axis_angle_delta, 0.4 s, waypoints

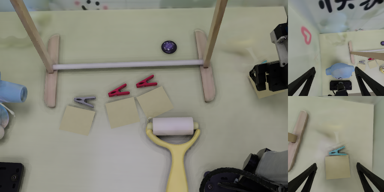R 291 -384 52, 56 16 -81, 26 -97 0, 93. L 274 351 322, 49 0 -87, -1 -100 -1, 93. Camera -100 -87 703, 43 3 -90, 5 -100 -1

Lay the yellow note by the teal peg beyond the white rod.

right position: 0.4 0.3 -4.3; rotation: 0.32 -0.23 0.92 4.2
